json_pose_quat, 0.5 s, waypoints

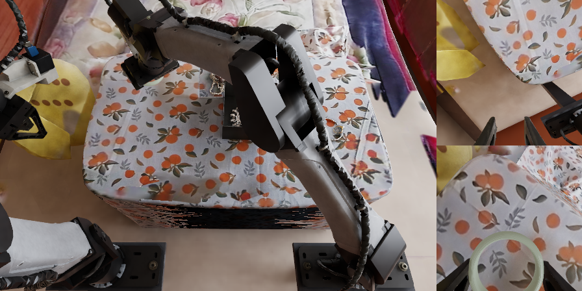R 441 198 52, 42 30 -85, 61 -79 3, 74. L 211 351 160, 13 -10 -99, -50 -87 2, 32. Camera -34 23 565, 47 0 -88, 0 -100 0
{"right": {"position": [0.441, 0.198, 0.052], "rotation": [0.076, -0.910, -0.315, -0.260], "gripper": 0.074}, "left": {"position": [0.211, 0.351, 0.160], "rotation": [0.030, 0.964, -0.255, 0.075], "gripper": 0.032}}

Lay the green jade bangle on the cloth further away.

{"right": {"position": [0.436, 0.202, 0.040], "rotation": [0.081, -0.905, -0.334, -0.252], "gripper": 0.063}, "left": {"position": [0.210, 0.351, 0.161], "rotation": [0.030, 0.963, -0.259, 0.073], "gripper": 0.031}}
